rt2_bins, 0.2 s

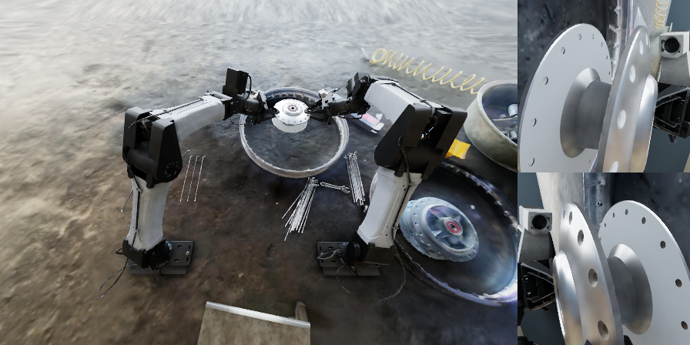R 506 -201 132, 16 91 -38, -12 -36 -92, 15. L 500 -77 135, 15 -91 -38, 14 -36 92, 12. Camera 50 -9 562, 41 0 -91, 1 -100 0

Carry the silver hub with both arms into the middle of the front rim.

0 132 124 106 129 128 129 255 132 124 106 129 129 128 255
